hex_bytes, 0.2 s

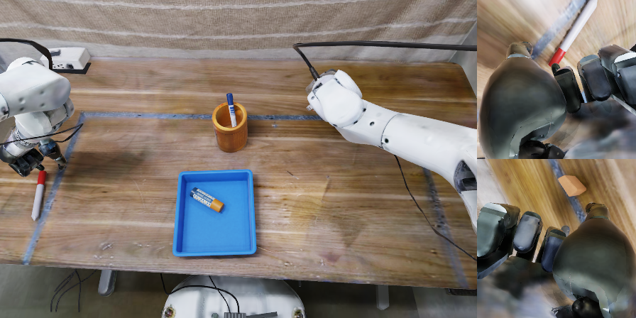R 234 695 559, 45 89 4, 8 1 -100, 40, tips -12 -135 246, -11 -184 247, 5 -143 145, 30 -140 147, 46 -147 132. L -520 705 388, 6 96 -26, -100 6 -1, 43, tips -49 139 236, -47 192 233, -22 150 141, 1 149 140, 15 160 128. Camera 769, -2 87 50, 100 3 0

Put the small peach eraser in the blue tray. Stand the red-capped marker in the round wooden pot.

81D8028247F58678098AC8008008008008008008008008008008008008008008007F785E7F67BF7FD77D8E9800800800800800800800800800800800800800800800
